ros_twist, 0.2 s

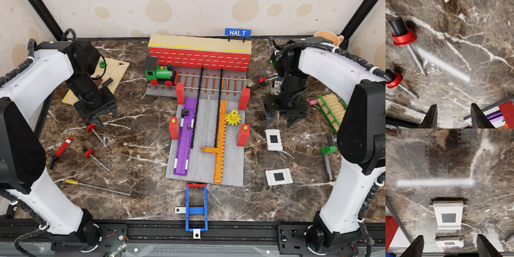R 320 -239 66, -29 0 -96, -2 -100 0, 62. L 322 280 94, -13 -10 -99, 61 -79 0, 39. Camera -3 5 702, 43 3 -90, 1 -100 -3

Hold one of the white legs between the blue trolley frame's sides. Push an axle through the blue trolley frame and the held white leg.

right_twist: {linear: {x: 0.000, y: 0.000, z: 0.000}, angular: {x: 0.00, y: 0.00, z: 0.00}}
right_gripper: {position: 0.062}
left_twist: {linear: {x: 0.039, y: 0.111, z: -0.030}, angular: {x: 0.03, y: -0.04, z: 0.15}}
left_gripper: {position: 0.039}
